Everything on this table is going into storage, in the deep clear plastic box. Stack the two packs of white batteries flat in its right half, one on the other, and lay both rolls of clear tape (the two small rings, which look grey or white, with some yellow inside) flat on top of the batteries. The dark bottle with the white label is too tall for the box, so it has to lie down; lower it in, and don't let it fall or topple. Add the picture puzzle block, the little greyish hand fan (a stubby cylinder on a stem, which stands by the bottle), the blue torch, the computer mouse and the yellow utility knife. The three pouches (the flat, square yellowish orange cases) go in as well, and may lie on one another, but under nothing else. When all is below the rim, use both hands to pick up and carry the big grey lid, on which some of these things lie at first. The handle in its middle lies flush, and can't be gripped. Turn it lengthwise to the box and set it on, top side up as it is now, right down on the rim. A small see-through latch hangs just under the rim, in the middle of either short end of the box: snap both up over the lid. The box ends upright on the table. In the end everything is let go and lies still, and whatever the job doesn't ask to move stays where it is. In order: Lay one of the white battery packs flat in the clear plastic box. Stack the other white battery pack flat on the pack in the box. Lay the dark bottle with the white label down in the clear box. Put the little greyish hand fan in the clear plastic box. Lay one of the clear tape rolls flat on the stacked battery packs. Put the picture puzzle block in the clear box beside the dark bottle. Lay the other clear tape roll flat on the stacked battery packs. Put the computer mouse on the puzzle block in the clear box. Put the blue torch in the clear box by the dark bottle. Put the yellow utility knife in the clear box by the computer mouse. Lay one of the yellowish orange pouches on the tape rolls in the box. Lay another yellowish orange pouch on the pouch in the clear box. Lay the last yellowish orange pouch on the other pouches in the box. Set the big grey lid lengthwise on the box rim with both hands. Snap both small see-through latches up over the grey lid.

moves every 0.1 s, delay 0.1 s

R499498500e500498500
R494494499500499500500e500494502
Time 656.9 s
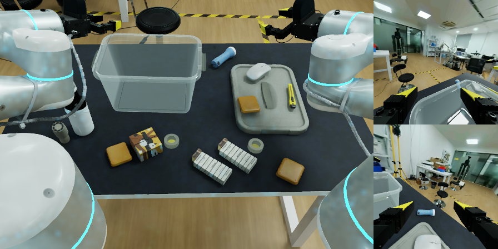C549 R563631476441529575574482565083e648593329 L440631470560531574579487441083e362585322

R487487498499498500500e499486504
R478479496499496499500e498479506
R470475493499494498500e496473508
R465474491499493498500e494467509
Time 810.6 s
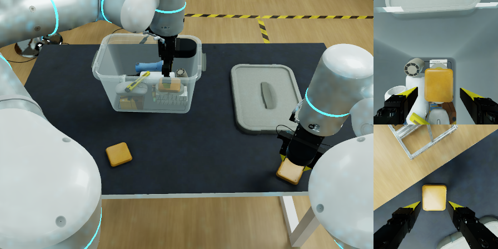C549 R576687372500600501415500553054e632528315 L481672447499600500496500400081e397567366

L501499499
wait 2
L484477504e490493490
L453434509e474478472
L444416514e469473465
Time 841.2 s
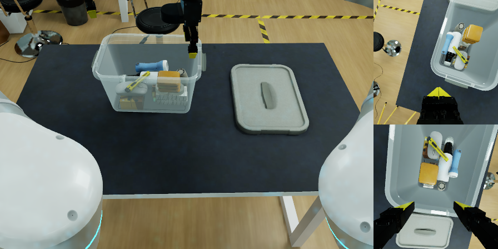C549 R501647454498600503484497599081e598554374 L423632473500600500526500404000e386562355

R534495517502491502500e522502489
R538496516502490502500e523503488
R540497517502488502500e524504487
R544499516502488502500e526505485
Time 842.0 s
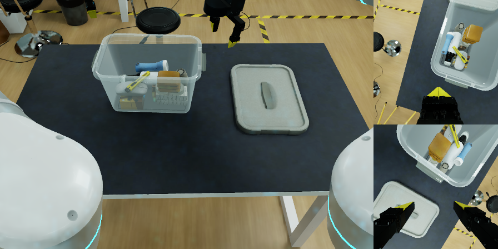C549 R529645464490599505446490583081e616559364 L423632473500600500526500404000e386562355

R554511507502485502500e529513479
R554514504502486502500e528515479
R555517503502486503500e527516477
R554520499502485502500e526517477
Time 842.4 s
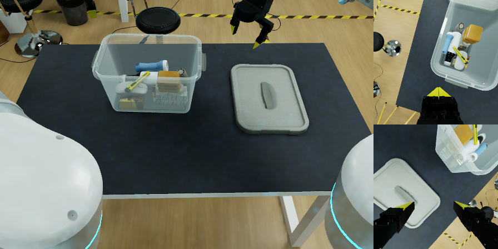C549 R547649467485599506427485566081e627564357 L423632473500600500526500404000e386562355

R553523496502486502500e525518476
R550525494502486503500e524519476
R548527491502486503500e522520476
R546529489502487502500e520520476
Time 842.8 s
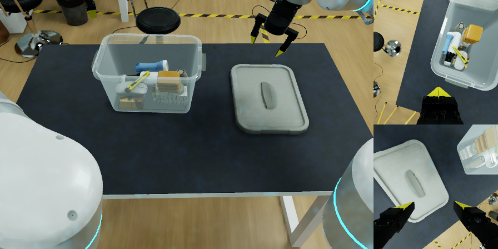C549 R565657465480598505413480545081e636571348 L423632473500600500526500404000e386562355

R542529487502488502500e518520477
R538530486502488502500e516520478
R536530485502488502500e515520479
R532530484501489502500e513519480
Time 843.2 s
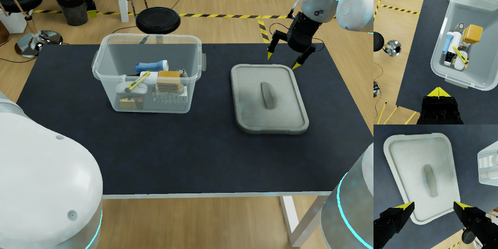C549 R579668460476597504406476524081e643579340 L423632473500600500526500404000e386562355

R529528485501491502500e511517482
R525526486501492502500e509515483
R521523486501492502500e508514485
R517520487501494502500e507512486
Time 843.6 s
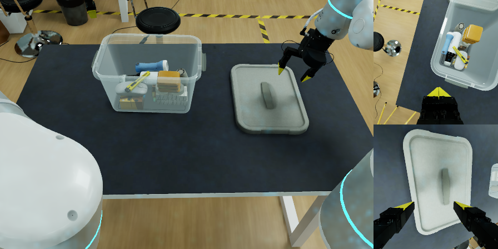C549 R588678455473596502404473508081e646585334 L423632473500600500526500404000e386562355

R514517490501496502500e505509489
R511513492501497501500e504507492
R507509495e502504495
R504504498e501502498
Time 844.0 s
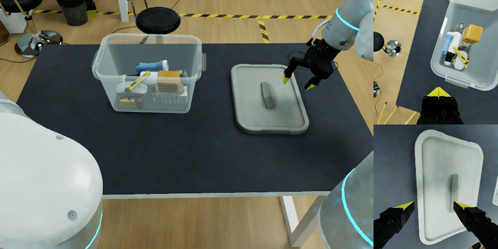C549 R593683451471596501404471502081e648589330 L423632473500600500526500404000e386562355

R501502499
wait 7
L525497504501502501500e510494507
L591494508505507503500e532484523
L673503499507514504500e561478541
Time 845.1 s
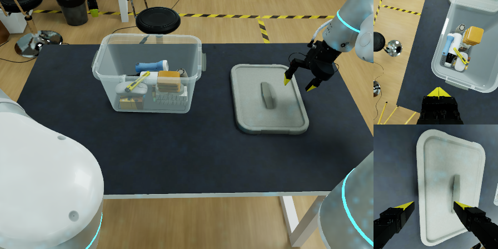C549 R593684451471596502404471502081e648589330 L428630475499600503527503404000e389561357

L641509490503515503500e549487533
L661534463499518502500e561494537
L598523476500508500500e539496522
L635547443497514501500e556501529
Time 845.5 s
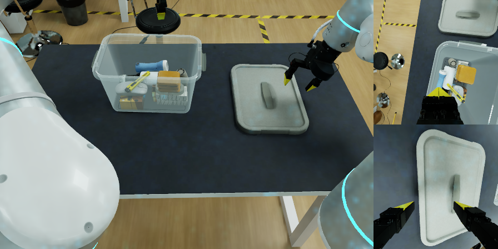C549 R593684451471596502404471502081e648589330 L483634471497600509513509401000e408555369

L587534460498507500500e538502518
L599548436495512500500e545507521
L577541446496506499500e537507515
L548529460496507500500e524506510
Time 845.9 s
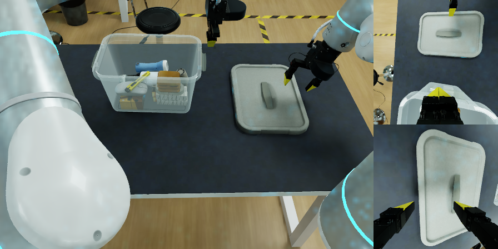C549 R593684451471596502404471502081e648589330 L520649454499600506505506400000e423555376

L516511484498504500500
hold
hold
hold
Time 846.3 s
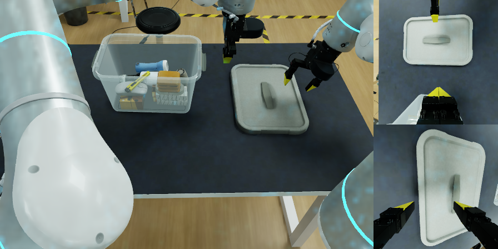C549 R593684451471596502404471502081e648589330 L528654447499600504500504400000e430557379

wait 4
L508521503499500500500e512507505
L520567509497501499500e536523515
L522610511495502501500e556539521
L511608503495502505500e552539518
L504563496497501505500e530524509
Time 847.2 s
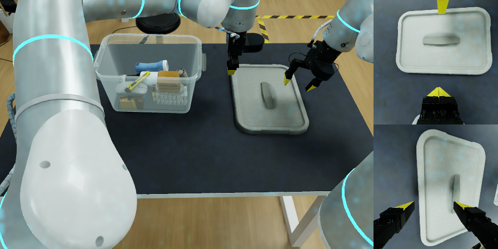C549 R593684451471596502404471502081e648589330 L534677453502600501499501400000e440564383

L504520496
L502502500
hold
hold
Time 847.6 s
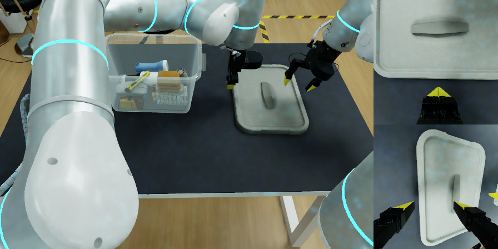C549 R593684451471596502404471502081e648589330 L535687452499600500498500400000e446569385

hold
R500504500 L501506499500500500507
R500509501 L500511499
R500512500 L499515497
R500512501500499500500 L499516497
R499510501 L502513497
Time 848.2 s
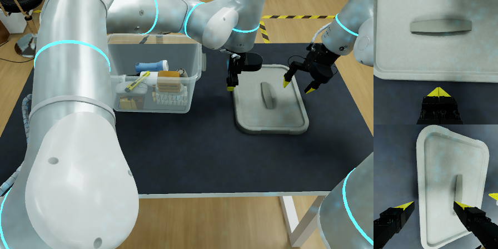C549 R593687451471596502404470502081e648591330 L536690452500600500498500400000e447570385

R498508501 L504511498
R497507501 L506510498
R496507501 L506510499
R497505501499500500495 L503507498
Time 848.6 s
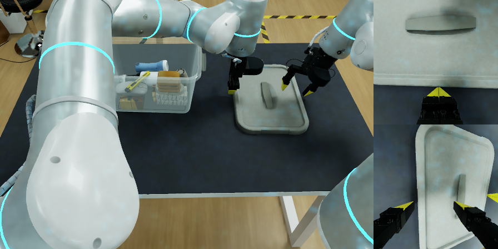C549 R592691451470596502404470501081e648593330 L537694452499600500498500400000e449572386

R499502501499500500495 L501504498
R499500501500500500494
R498499501500500500494
R498499501500500500494
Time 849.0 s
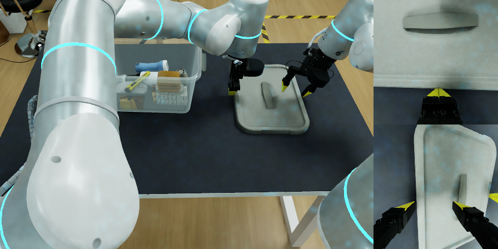C549 R592692451471596501404471501076e648593331 L538695452499600500498500400000e450572386

R498499501500500500494
R498499500500500500494 L502500499
R497499500500500500494
R497499500500500500494 L502500499
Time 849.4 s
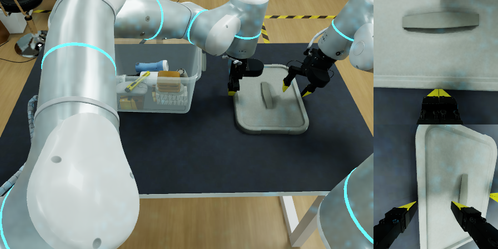C549 R593692451471596501404471501069e648593331 L537695452499600500498500400000e450572386

R497499500500500500494 L502500499
R497499500500500501494 L502500499
R497499501500499501494 L503500499
R496499501500499501494 L503499499
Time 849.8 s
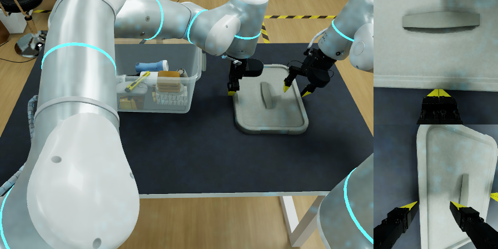C549 R593692451471596501404471502064e648593331 L537695452499600500498500400000e450572386

R496499500500500500494 L503499498
R495498500500500500494 L503499498
R495498500500499500494 L503499498
R494498500500499501494 L503499498
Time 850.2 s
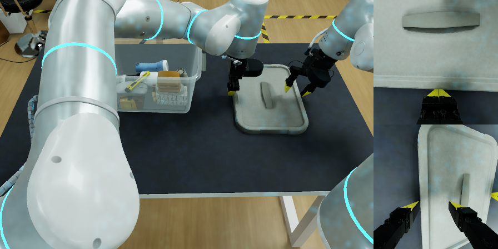C549 R593692451471596501404471502059e648593331 L537695452498600500498500400000e450573386

R494498500501499501494 L503499498
R494499500501499501495 L503499498
R493499500500499501494 L503499498
R493499500500499501495 L503499498
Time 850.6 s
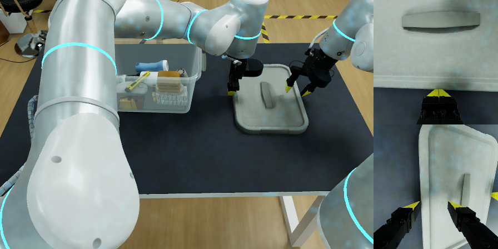C549 R594692451471596501404471502056e648593331 L537695452498600500498500400000e450573386

R493498500500499501495 L503499498
R492492500500499501507 L503494498
R492487500 L503488498
R493482501 L505482499
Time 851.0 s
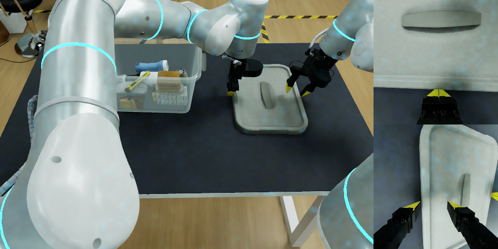C549 R594692451471596501404471502054e648593331 L536695452498600500498500400000e450572386

R495481502 L507479501
R495481501 L507478501
R495481501 L506479500
R495487501 L506485500
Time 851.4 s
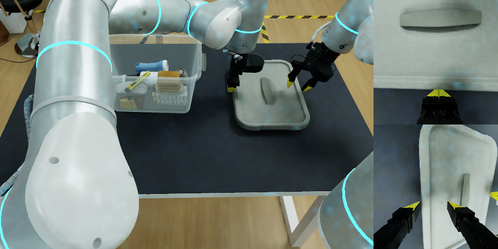C549 R593685451471596501404471502054e648590330 L536689451497600499498499400000e448570385

R495493501 L506490500
R495497499 L506494499
R495497499 L506495499
R495497500 L506495499
R495497500 L506496499
R495497500 L506496499
R495497500 L506496499
R495497500 L506496499
R495497500 L506496499
R495497500 L506496499
R495497500 L506496499
R495497500 L506496499
R495491500 L506490499
R494485500 L506484500
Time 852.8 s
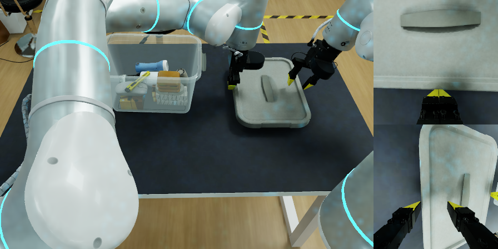C549 R593683451471596501404471502054e648588330 L536687451497600500498500400000e447569385

R495481501 L506480501
R494481500 L506478501
R494481500 L505478500
R494482500 L505479501501501498500
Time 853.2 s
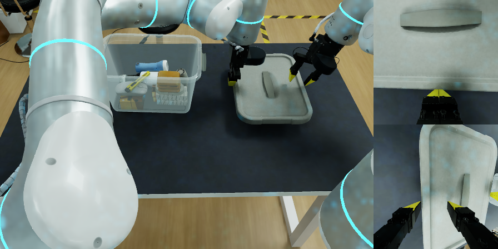C549 R593679451471596501404471502054e648586329 L536683451497600499498499400000e446568385

R493482500501501500500 L505479501
R493482499 L504479501500502498500
R492482499 L504480501500502498500
R492481499500501501500 L504479502
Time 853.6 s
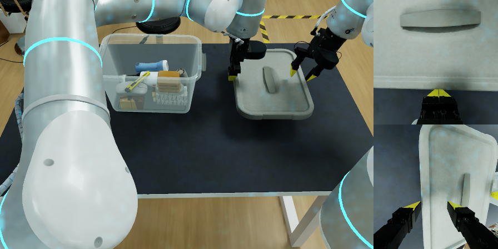C549 R592672451472596502404472503054e649582328 L535676452498600500497499400000e443566384

R492481499 L503479501501502498500
R492482499 L503479501501503498500
R491482499501501501500 L502480501500503499500
R491482498 L502480502
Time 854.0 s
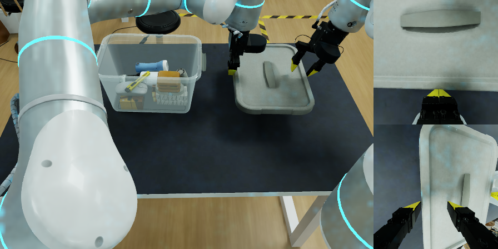C549 R591667450471596502404471505054e649579328 L534671452498600500494500400000e441564383

R491482498501501501500 L503480503501502498500
R490482498501502501500 L502480503501503498500
R489482497500502501500 L501480502500503498500
R490482497 L502480502500503498500
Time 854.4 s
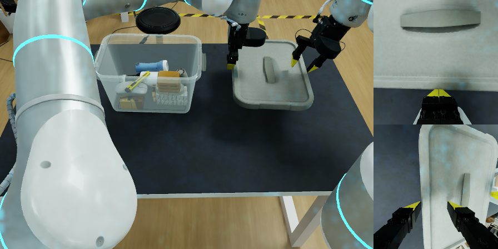C549 R590661449471596503405471509054e649576326 L533665453498600500491500400000e439562383

R489482498501501501500 L501480502500503498500
R488482497501502501500 L501480502501503498500
R488483497501502500500 L500481502501503499500
R488483497501502500500 L500481502500504499500
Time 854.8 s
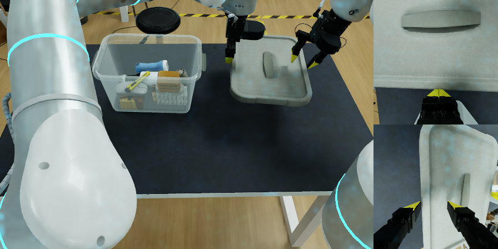C549 R588656448471596504405471512054e649573324 L531660454498600500488500401000e437561382

R487483497501503501500 L500482502500504498500
R487483498501503501500 L499482503501503498500
R486483497501502501500 L499482503501504499500
R486483497501503501500 L499483502500505499500
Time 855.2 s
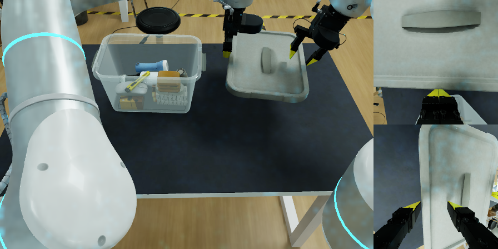C549 R585652447472596505406471517054e649571323 L529655455498600500484500401000e436559381

R486484497501503501500 L499484502500504498500
R484484496502503501500 L498484503500504498500
R483485496502503501500 L497484503500505498500
R484486495501503501500 L498484503501505498500
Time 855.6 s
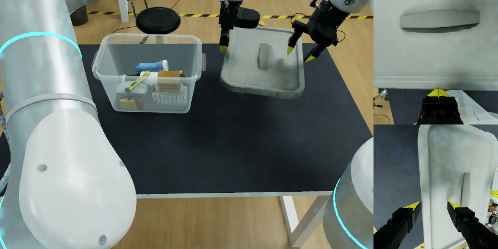C549 R582647445472596508407471524054e649568321 L526651457497600500476499403000e434558380

R484486496501503500500 L498485503501505499500
R483486496501504500500 L497486503500505499500
R483487496501504501500 L497488503500505499500
R482488496502503501500 L497488503500505498500
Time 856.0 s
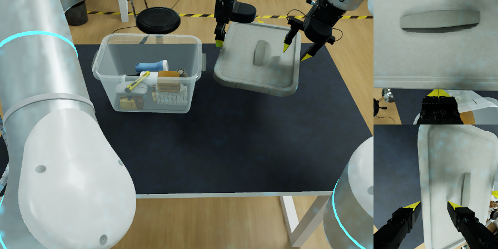C549 R577644443472596509409471530054e649565320 L522647459497600501470500405000e432556379

R482489496502504501500 L497488503500506498500
R482489495501503500500 L496489503500505499500
R481490495501503500500 L496492502500505499500
R481491496502504500500 L496492503500506499500
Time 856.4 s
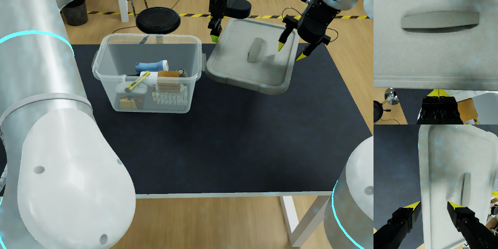C549 R573642441473596511412471537054e649563319 L519644461497600501463500407000e430555379

R480492496502504501500 L496493503500505499500
R480492496501504501500 L496495502500505499500
R480493497501504501500 L495496502500506499500
R480493497502503500500 L495497502500506499500
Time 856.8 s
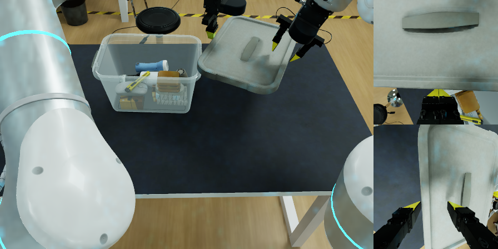C549 R568641439474596514415470544054e649561319 L516643463497600501456500410000e429555378

R479494497502503500500 L495497502500506499500
R479494496502504500500 L495498502500506499500
R479495497501504501500 L495498502500505499500
R479495497501503501500 L495498501499505499500
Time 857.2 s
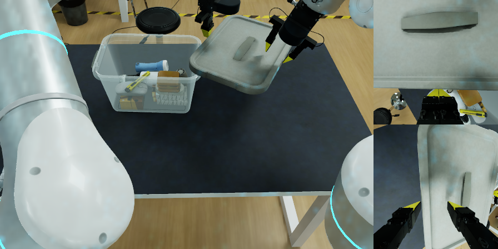C549 R562640437475596516419471550054e648559319 L512642465498600502448500414000e427554377

R480494498502503500500 L495498501499505499500
R480494498502503500500 L496498501500505499500
R480494498501503500500 L496499501500505499500
R480495499501504501500 L496499501499506499500
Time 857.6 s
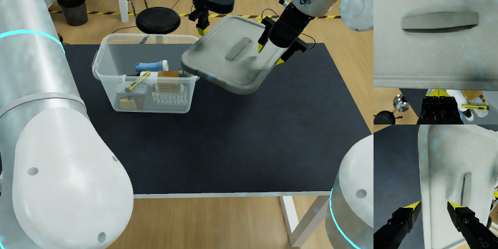C549 R556640435477596517422471556054e647557321 L509642466498600502442500418000e425554377

R480494499502504501500 L496499501499505499500
R480494499502503500500 L496498501499505499500
R480494499502503500500 L496499500500506499500
R480494500502503500500 L496499501500505499500
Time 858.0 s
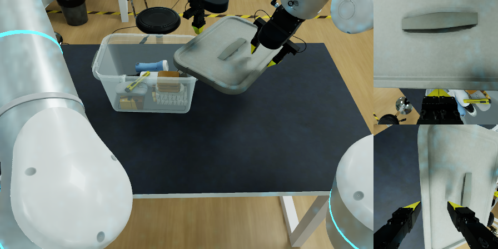C549 R551640433478596519427471561054e645555323 L506642468498600502436500423000e424554376

R480494500502503501500 L496499500499505499500
R480494500502504501500 L496500500499505499500
R481494500502504500500 L496499500499505499500
R480494501502503500500 L496499500499505500500
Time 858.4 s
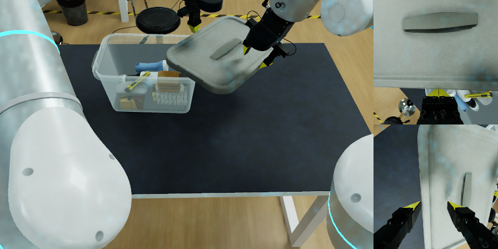C549 R545641432479596521431471567054e643552326 L503642470499600502431501428000e423554376

R480493501502503501500 L496499500499505500500
R481493501502503501500 L496500500500505499500
R481493502502504500500 L496500500500505499500
R481494502502504500500 L495500499499505500500
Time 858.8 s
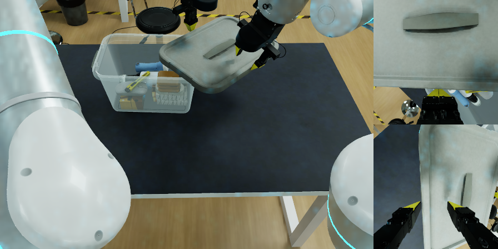C549 R539641430481596522436471571054e640550329 L500642472499600502426501432000e422554375

R481494502502503500500 L496500499499505500500
R481493502502503501500 L496500500499505499500
R480493503502503501500 L496500500499505499500
R481493503502503501500 L496500500499505499500
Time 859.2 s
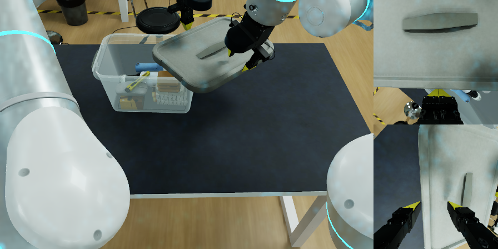C549 R534641429483596523441471575054e637547333 L497642473499600502422500438000e421555375

R481493503502504500500 L496500500499505500500
R481493504502504500500 L496500499499505500500
R481493504502503501500 L496500499499505500500
R481493504502503501500 L496500499500504499500
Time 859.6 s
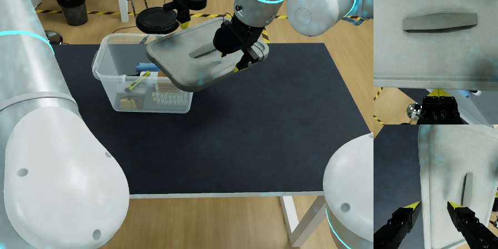C549 R528641428485596524446472579054e633544337 L494642474499600502418500443000e420555375

R482493505502504501500 L496500500500505499500
R481493504502503501500 L495501499499505500500
R482493505503503500500 L496501499499505500500
R482493505503504500500 L496501499499505500500
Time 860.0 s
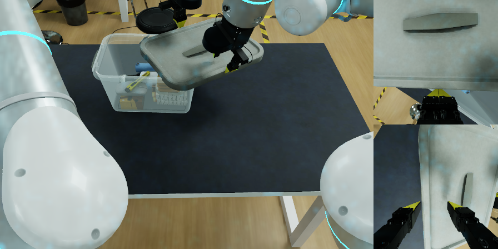C549 R523641428486596524450472582054e630542340 L492641476499600503415501448000e419555374

R481492505502503501500 L496501499499504500500
R481492506502503501500 L495501499499504500500
R482492506502504501500 L495501499499505499500
R483493507502504501500 L495501500499505499500
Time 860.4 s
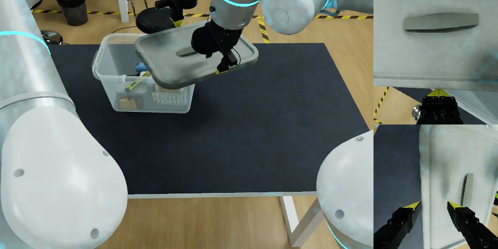C549 R517641427487596526455471585054e625540344 L490642477499600502411500453000e418555374

R484493508502504500500 L495501500499504500500
R484493508502504500500 L495501500499504500500
R484493508502504501500 L495501499499505500500
R484493508502504501500 L494501499499505500500
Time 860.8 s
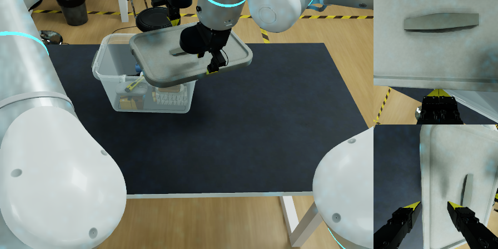C549 R510641426489596526461471588054e620538349 L487642478500600502408500460000e417556374

R484493509502505500500 L494500500499505500500
R484493509503504500500 L495500500499504500500
R484493509503504500500 L494501499499504500500
R484493509502504501500 L494501499499504500500
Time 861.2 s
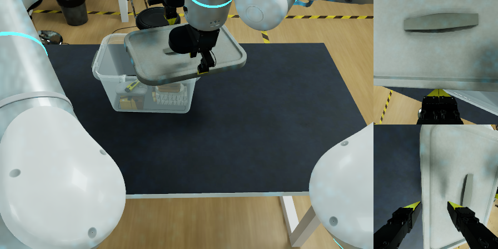C549 R504641426491596528467471590054e614536353 L484641479499600502406500467000e416556374

R484493509502504501500 L494501499499504500500
R485493510502505500500 L494501500500504499500
R484493510502504500500 L494501500499504499500
R483493509502504501500 L493501499499504500500
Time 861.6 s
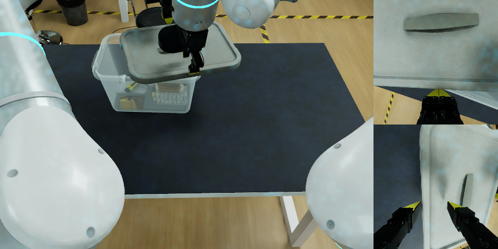C549 R498641426493596528473471592054e609535356 L482641481500600503404501472000e415556373

R484493509502504501500 L494501499499504500500
R485493510502504500500 L494501499499505500500
R485493511502505500500 L493502499499504500500
R484493511502505501500 L492502499499504500500
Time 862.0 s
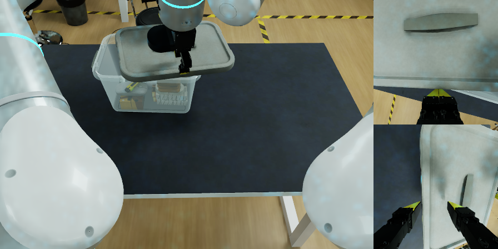C549 R493641426495596529478471593054e604534360 L480641482501600503402501478000e414557373

R483493511502504501500 L492501499499505501500
R485493511502504501500 L493501499499504501500
R485493511502505501500 L493501499499504500500
R485493511502505500500 L493502499499504500500
